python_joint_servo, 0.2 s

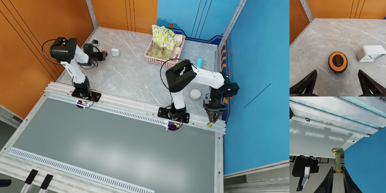R joints -69 74 49 -69 39 -86, -34 -511 110, -61 -18 -77, 31 -95 -2, 21. L joints 9 87 19 40 5 2, 364 346 57, 88 4 -47, 5 -100 1, 87. Camera -461 -240 888, 52 14 -84, 26 -97 0
right.servo_j([-1.209, 1.286, 0.851, -1.205, 0.680, -1.500])
right.gripper.move(0.021)
left.servo_j([0.150, 1.515, 0.329, 0.695, 0.093, 0.039])
left.gripper.move(0.087)

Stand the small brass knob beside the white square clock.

right.servo_j([-1.206, 1.283, 0.862, -1.216, 0.671, -1.489])
right.gripper.move(0.000)
left.gripper.move(0.088)
